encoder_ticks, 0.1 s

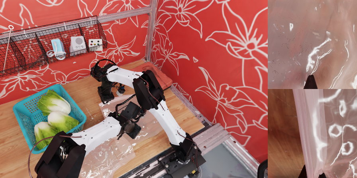R joints 22 137 120 -66 -10 114, 444 -91 52, 6 21 -98, -100 3 -5, 15. L joints -64 130 97 -33 2 6, 224 -170 18, 15 -38 -91, -94 -35 -1, 0. Camera -88 2 742, 59 -32 -75, -47 -88 1
2302,3606,3409,1298,1939,3344,15,1317,3528,3152,1675,2071,2116,0

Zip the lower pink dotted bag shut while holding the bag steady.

2302,3600,3405,1309,1947,3342,13,1318,3538,3147,1654,2074,2112,0
